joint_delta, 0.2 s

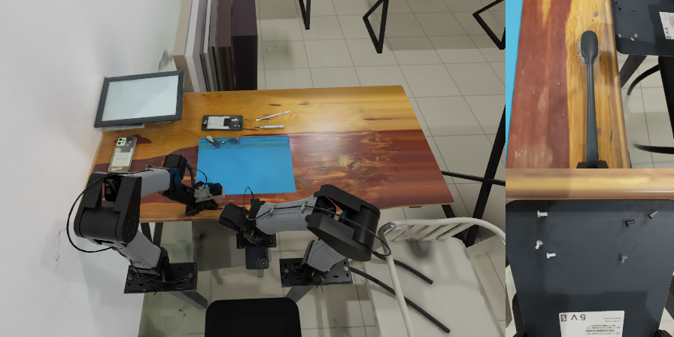R joints 64 83 32 -36 7 64, 107 -57 -5, 13 -1 -99, 0 -100 1, 73. L joints -9 92 38 -32 43 81, 213 77 31, -6 -69 -72, -100 5 4, 8. Camera -168 -43 890, 52 -1 -85, -4 -100 -1

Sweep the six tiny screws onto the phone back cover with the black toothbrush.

R504492487511503505494 L527505525478506529493
